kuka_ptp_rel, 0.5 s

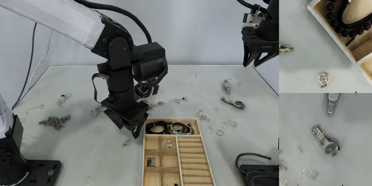R joints 7 73 66 -69 1 4, 252 -281 168, 25 2 -97, 4 -100 -1, 24. L joints -67 92 57 -52 0 -28, 109 53 50, 3 -6 -100, -64 -77 3, 49. Camera -245 -1 426, 81 5 -59, 4 -100 -2

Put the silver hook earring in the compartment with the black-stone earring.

R: PTP_REL {A1 -3.51, A2 2.33, A3 2.43, A4 -0.25, A5 -0.83, A6 -3.27}
R: GRIP(24.8)
L: PTP_REL {A1 0.09, A2 0.13, A3 0.21, A4 -0.30, A5 0.11, A6 0.33}
L: GRIP(38.4)
